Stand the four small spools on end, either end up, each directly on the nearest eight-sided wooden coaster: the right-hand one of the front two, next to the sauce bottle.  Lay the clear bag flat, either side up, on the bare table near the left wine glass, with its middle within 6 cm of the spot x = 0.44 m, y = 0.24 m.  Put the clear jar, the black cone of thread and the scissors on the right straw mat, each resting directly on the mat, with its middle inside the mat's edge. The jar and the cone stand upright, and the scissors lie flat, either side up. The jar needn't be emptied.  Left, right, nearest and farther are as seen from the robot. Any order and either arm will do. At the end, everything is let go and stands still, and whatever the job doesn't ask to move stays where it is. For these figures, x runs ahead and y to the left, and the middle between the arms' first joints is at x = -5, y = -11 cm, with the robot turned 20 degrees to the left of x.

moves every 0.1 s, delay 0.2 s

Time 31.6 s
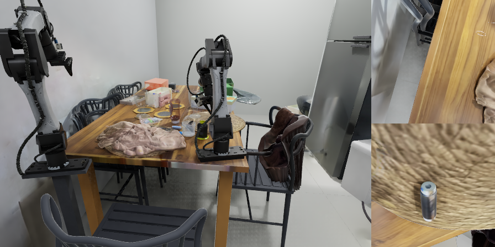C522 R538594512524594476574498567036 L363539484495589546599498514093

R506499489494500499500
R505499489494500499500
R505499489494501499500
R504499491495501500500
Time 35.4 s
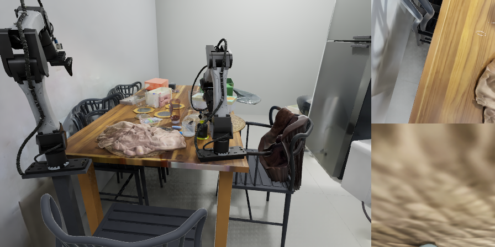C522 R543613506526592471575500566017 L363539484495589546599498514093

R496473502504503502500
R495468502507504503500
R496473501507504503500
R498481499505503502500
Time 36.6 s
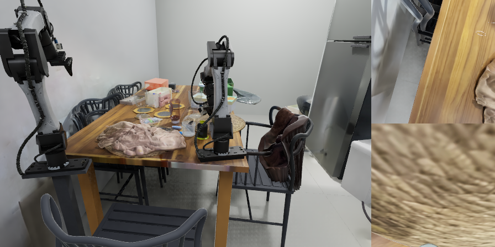C522 R542605507522594475577499563017 L363539484495589546599498514093

hold
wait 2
R494491505505502502500
R488482509509505504500
R478470516516508507500
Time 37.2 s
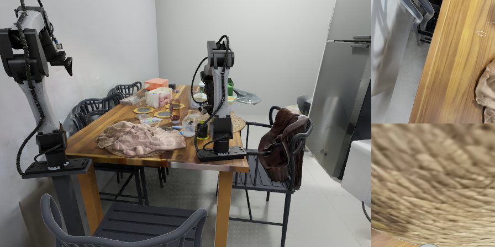C522 R542604507522595476578498563017 L363539484495589546599498514093

R469464521520510508500
R462464524521511509500
R459466527521512509500
R457469531521513509500
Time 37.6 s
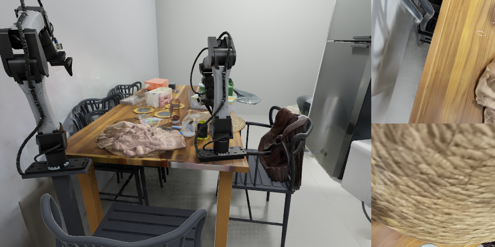C522 R536595512516598491582492556017 L363539484495589546599498514093

R456470536522514508500
R458474538522514507500
R461476539521513507500
R466479538520513506500
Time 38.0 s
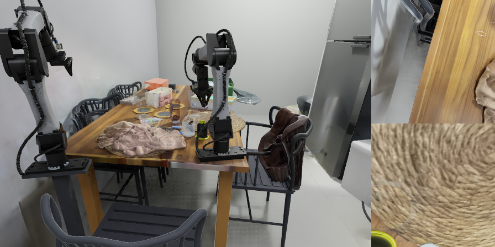C522 R523584519509599509588488546017 L363539484495589546599498514093

R468482541520512505500
R468485543520512504500
R467488546520512504500
R466493548519512503500
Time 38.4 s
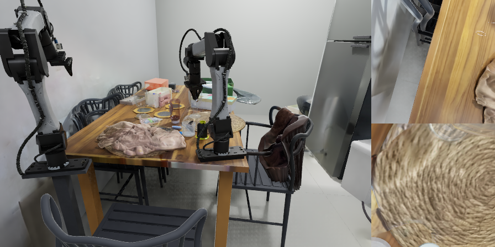C522 R512576528505596526593486535017 L363539484495589546599498514093

R466495550519512503500
R466495551520512503500
R476497540516510503500
R476499541517510503500
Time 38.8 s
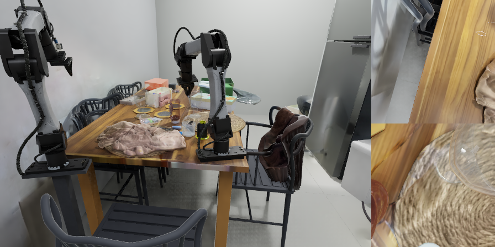C522 R502574538505592539596484524017 L363539484495589546599498514093

R473501543518511504500
R466502549520511504500
R473503541517509503500
R474504541518510503500
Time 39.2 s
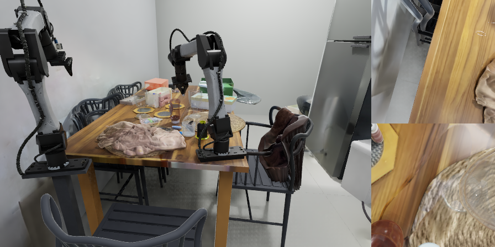C522 R495574546507587549598484515017 L363539484495589546599498514093

R474505543519511504500
R467507548522511505500
R464513548522511505500
R465516547523512505500
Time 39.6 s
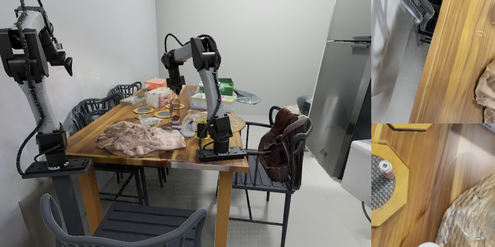C522 R488576554510581558599484505017 L363539484495589546599498514093

R467515547524513505500
R468516545525513505500
R469517544526513505500
R471518541525513505500
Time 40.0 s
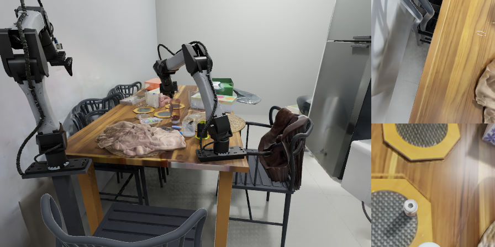C522 R478584564514572568599486495016 L363539484495589546599498514093

R473521538525513505500
R476523534525514505500
R479523530525513504500
R485515523521511504500
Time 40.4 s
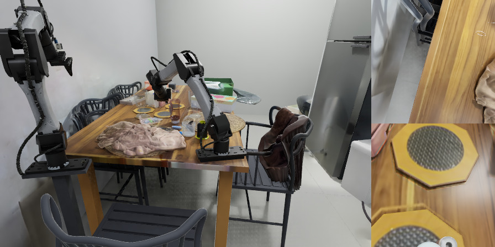C522 R470593573519560578598488484016 L363539484495589546599498514093

R490512517518509504500
R493508514516508504500
R494509513515507504500
R494514511513506503500
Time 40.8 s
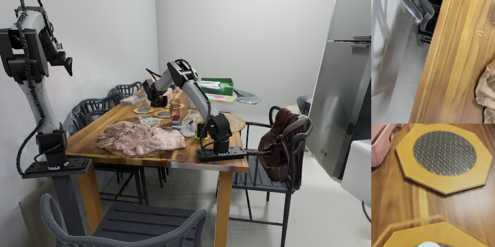C522 R466601578525549583597492476016 L363539484495589546599498514093

R495512507511505502500
R496511506509504502500
R496509505508504502500
R497511504507503502500
